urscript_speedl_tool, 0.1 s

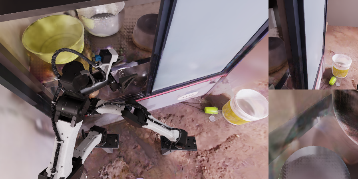R -394 828 427, -77 35 53, 55 -3 83, 48. L -17 419 332, 85 1 53, 53 0 -85, 91. Camera 909, 2 87 49, 100 -2 0

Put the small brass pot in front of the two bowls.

speedl(in_tool([-0.001, -0.018, 0.055, 0.15, 0.07, 0.05]), a=5) # right
rq_move(154) # right
speedl(in_tool([0.000, 0.000, 0.000, 0.00, 0.00, 0.00]), a=5) # left
rq_move(4) # left
